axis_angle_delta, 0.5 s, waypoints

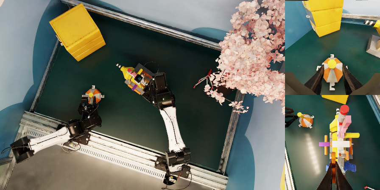R 364 -25 203, 18 49 -85, 94 -33 0, 8. L 229 259 92, 86 27 -43, 30 -95 0, 47. Camera 173 -67 1404, 12 4 -99, 30 -95 0

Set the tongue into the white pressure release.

right position: 0.8 0.0 0.4; rotation: -0.89 0.46 0.05 5.3; gripper: 0.0
left position: 0.0 0.0 0.0; rotation: 0.77 0.63 0.00 0.1; gripper: 4.7
